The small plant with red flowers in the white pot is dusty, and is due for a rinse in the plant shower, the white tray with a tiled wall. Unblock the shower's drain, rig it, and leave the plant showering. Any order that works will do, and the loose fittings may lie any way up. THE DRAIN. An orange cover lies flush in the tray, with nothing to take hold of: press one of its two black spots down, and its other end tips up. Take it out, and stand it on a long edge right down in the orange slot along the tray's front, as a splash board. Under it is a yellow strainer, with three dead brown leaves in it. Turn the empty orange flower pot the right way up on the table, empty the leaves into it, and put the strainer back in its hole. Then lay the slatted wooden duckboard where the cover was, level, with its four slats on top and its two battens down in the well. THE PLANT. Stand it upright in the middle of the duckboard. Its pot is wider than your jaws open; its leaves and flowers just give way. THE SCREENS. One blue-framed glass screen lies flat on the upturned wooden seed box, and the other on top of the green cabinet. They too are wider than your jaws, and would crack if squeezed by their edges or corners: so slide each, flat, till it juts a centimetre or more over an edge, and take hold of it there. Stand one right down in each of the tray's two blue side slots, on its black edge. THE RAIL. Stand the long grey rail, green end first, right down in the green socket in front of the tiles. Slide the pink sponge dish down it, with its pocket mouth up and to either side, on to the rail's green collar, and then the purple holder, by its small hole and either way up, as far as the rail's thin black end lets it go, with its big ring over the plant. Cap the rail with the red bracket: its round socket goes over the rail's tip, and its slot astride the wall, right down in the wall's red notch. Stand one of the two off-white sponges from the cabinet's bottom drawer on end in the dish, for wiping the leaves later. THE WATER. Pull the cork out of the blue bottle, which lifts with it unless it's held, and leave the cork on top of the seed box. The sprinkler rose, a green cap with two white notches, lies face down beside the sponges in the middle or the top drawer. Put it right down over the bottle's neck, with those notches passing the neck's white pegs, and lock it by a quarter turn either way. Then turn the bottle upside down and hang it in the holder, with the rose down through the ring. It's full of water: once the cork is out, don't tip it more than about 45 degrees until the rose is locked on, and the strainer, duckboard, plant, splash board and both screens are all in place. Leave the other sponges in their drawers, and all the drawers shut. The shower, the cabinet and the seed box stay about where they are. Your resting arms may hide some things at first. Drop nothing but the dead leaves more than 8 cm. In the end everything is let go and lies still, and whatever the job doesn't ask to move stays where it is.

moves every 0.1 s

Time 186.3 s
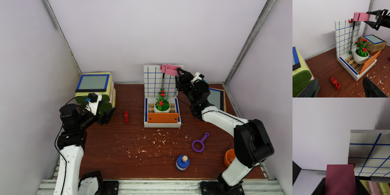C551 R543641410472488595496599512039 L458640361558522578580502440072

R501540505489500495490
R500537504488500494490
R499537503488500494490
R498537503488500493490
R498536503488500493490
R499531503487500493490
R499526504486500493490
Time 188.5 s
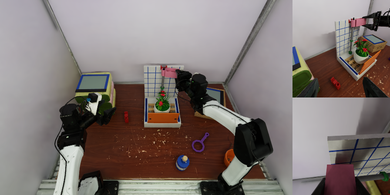C551 R544649412473511596504599490040 L458640361558522578580502440072

R501459494511500505490
R501472496508500504490
R500487499505500502490
R498499501
R498505501
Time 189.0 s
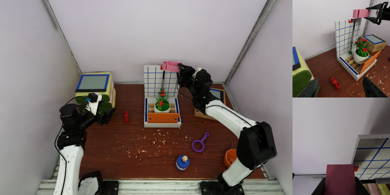C551 R544636411473499596500600501040 L458640361558522578580502440072

R498506501
R499507502
R499508502
R499508502
R499508501
R499508502
R499507502
R500507502
R500507501
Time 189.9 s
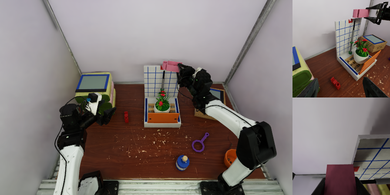C551 R544637412473499596500600501040 L458640361558522578580502440072

R499506501
R499504500
R500504500
R501503500
R500503500
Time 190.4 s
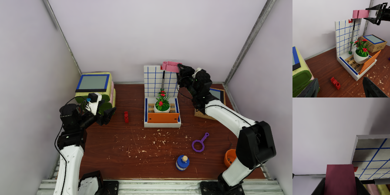C551 R544637412473500596501600500040 L458640361558522578580502440072

hold
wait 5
R499500497
R497500495502499500490
R497500494
R498495495503500500490
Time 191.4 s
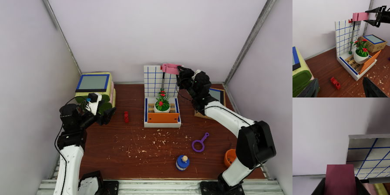C551 R544641411473502596501600498040 L458640361558522578580502440072

R498490495504500500490
R498487496504500500490
R498489496504500500490
R499489496503500500490
R499490496
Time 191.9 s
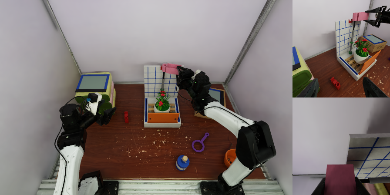C551 R544640411473500596501600500040 L458640361558522578580502440072

R499491497
R500491497
R501492497
R501492498
R501492498
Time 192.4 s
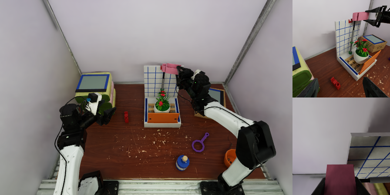C551 R543640411473500596502600501040 L458640361558522578580502440072

R501493498
R501494498
R500496499
hold
hold
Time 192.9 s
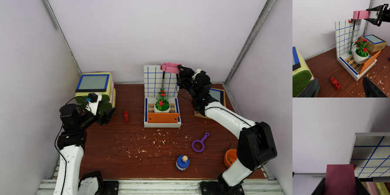C551 R544638410473498596501600502040 L458640361558522578580502440072

hold
R500502501
R500504501
R500506501
R500508500
R499511500
R500515501
R500516501
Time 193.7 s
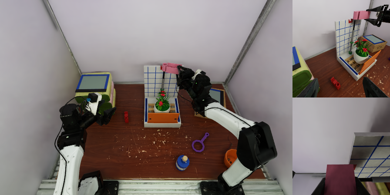C551 R544639410473497596501600503040 L458640361558522578580502440072

R499518501
R499522502
R499525502
R499527503
R499528504
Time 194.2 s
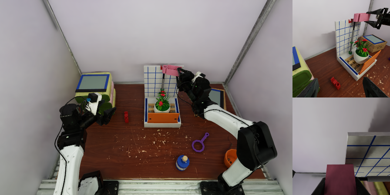C551 R544642409473496596500600504040 L458640361558522578580502440072

R498527505
R498528505497499499490
R498530506496499498490
R498531506495499498490
R498531506495499498490
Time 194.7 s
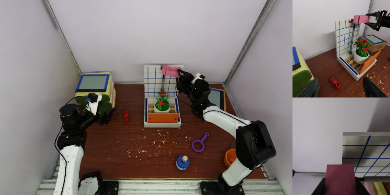C551 R544644409473495596500600505040 L458640361558522578580502440072

R498531505495500498490
R499529505495500498490
R498526505495500498490
R498524505496499498490
R498523505496499498490
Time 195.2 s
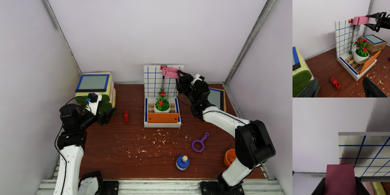C551 R544646409473496596500600504040 L458640361558522578580502440072

R498524505496499498490
R498524505495499498490
R499522505496500498490
R500514503497500499490
R501505501
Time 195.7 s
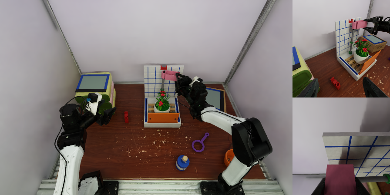C551 R543652410473500596502600500040 L458640361558522578580502440072

hold
R500498500
R499498499
R500498499
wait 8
R501500500
R502502501
R502504501
R502506501
R502507501
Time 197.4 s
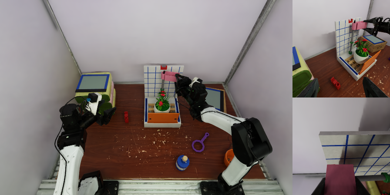C551 R543653410472501596502600500040 L458640361558522578580502440072

R502507502
R502510503
R501513503
R501519504
R501523504
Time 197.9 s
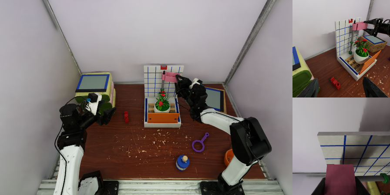C551 R544654410472498596501600503040 L458640361558522578580502440072

R501529504
R500535504
R500533504
R501526503
R501522503
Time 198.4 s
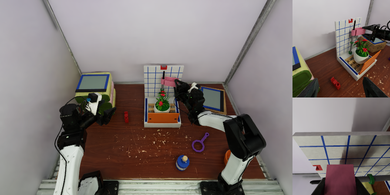C551 R544664410472500596502600501040 L458640361558522578580502440072

R501524503
R501527503
R501525502
R502521502
R502519502
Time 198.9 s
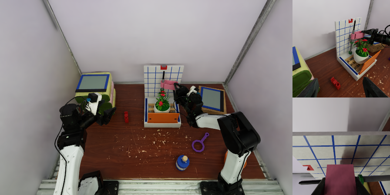C551 R543671410472499596501600501040 L458640361558522578580502440072

R502518503
R501517503
R501516502
R502516502499501499490
R502516502
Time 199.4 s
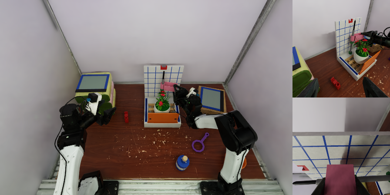C551 R543674410472500596502600501040 L458640361558522578580502440072

R502516502
R502514502
R502512502
R502511502
R502510502
R502510502
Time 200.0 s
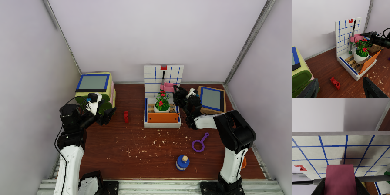C551 R543676410472500596502600501040 L458640361558522578580502440072

R502510502
R502508502
R501505501
hold
hold
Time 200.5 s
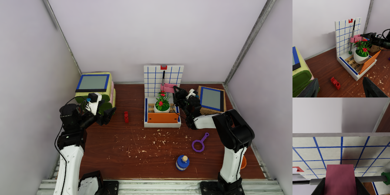C551 R544678410472500596502600500040 L458640361558522578580502440072

hold
R500501500499500500520
R500501500499500500520
R500501500499500500514
hold
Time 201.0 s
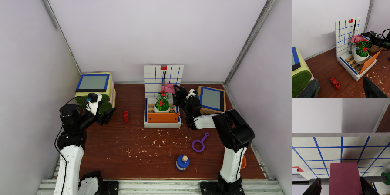C551 R544678410472500596502600500058 L458640361558522578580502440072

hold
hold
R504501485
R508501471
R508497472
R517494478498501495500
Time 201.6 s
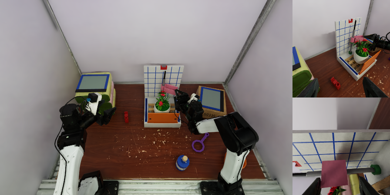C551 R546682403472504596504600497059 L458640361558522578580502440072

R525500484494502490500
R529507484489502484500
R532515486485502481500
R525519483482502479493
R521522477480502477493
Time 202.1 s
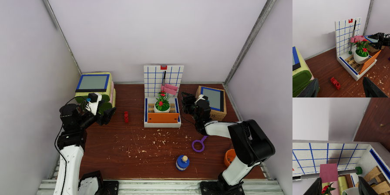C551 R557683398477518596518597486056 L458640361558522578580502440072

R516523469480502477493
R517522464481502477500
R516524459481503477495
R516527455481504477500
R518528454482505476495
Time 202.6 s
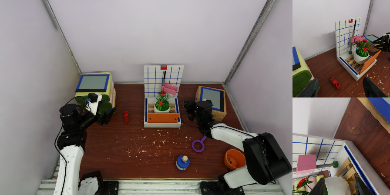C551 R564690383488545588543583463046 L458640361558522578580502440072

R521528453482505476500
R519521466487505482500
R521520466488505482500
R523520464488505481500
R519515469490504484500
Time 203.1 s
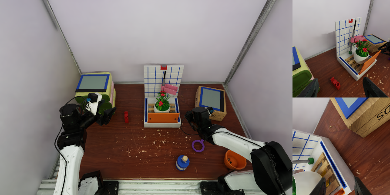C551 R569697369502561579557564449043 L458640361558522578580502440072

R522514468490504483493
R525515466489505482493
R521513470490504485500
R524514468489505483500
R527515466488505481500
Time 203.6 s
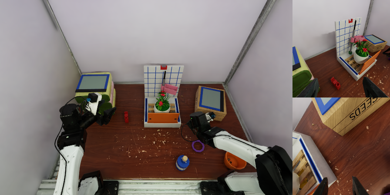C551 R575702359515569571565547440037 L458640361558522578580502440072

R530516461486505479500
R530515460485505479500
R526509468488505483500
R524507472490505484500
R522505475491505485500
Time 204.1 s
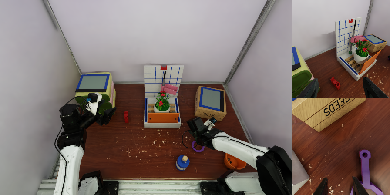C551 R582706348529575560570526434037 L458640361558522578580502440072

R520504477492504486500
R518503480493504488500
R516503483494503489500
R514503485494503489500
R513503487495502490500
